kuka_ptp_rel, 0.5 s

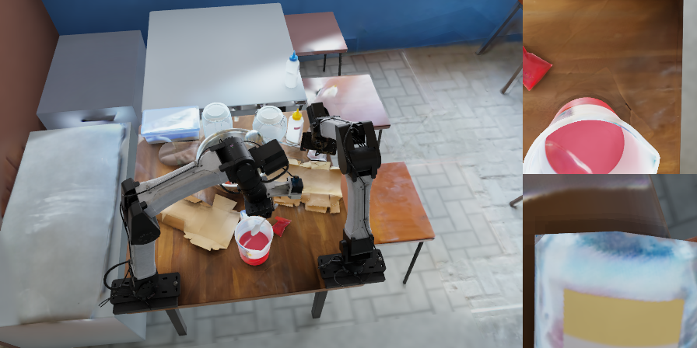R joints 4 119 77 -29 10 21, 455 -302 16, 35 -14 -93, -32 -95 2, 81. L joints -72 104 112 -85 13 16, 81 -56 249, -14 -29 -95, -99 1 14, 6. Camera -376 18 1111, 56 -7 -83, -12 -99 0

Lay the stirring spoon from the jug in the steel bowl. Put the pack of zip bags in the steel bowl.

R: PTP_REL {A1 -0.06, A2 0.11, A3 0.08, A4 -0.08, A5 -0.14, A6 -0.07}
R: GRIP(62.4)
L: GRIP(1.1)
